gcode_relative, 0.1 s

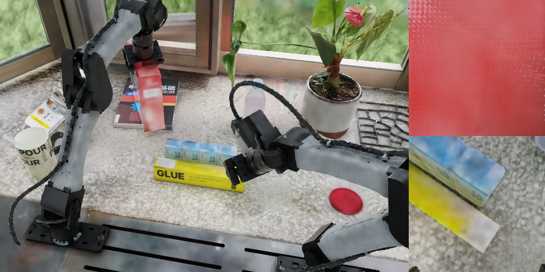R 204 -107 122, 51 29 -81, 58 -81 8, 92. L 492 244 190, 34 18 -92, 50 -86 2, 68. Camera -448 -105 833, 72 12 -68, 18 -98 2

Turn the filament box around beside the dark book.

T1 G91 G1 X-5.9 Y-4.4 Z-3.4 A1.2 B-1.5 C-5.4 S93.2
T2 G91 G1 X0.8 Y0.3 Z0.2 A0.0 B0.0 C0.0 S47.8
